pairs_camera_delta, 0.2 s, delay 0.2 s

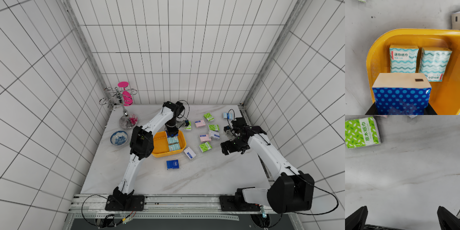R 338 201 807, 1 52 86, 97 -21 12, 93. L -7 122 930, -1 65 76, 28 73 -62, 45. Camera 890, -1 -65 -76

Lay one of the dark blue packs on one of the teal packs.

R: position x=+0 y=+0 z=+0 | L: position x=+5 y=+3 z=+0 rotation rx=+0.0 ry=+1.3 rz=+0.8 grip=-4
